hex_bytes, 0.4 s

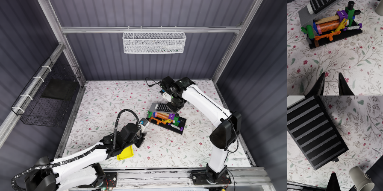R 191 676 453, 18 96 20, 75 -26 61, 0. L 0 738 331, 55 61 56, 71 0 -70, 24. Camera 872, 0 78 63, 100 0 0

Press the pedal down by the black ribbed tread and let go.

8AD8247F28347ED86EFFF800800800800800800BF6
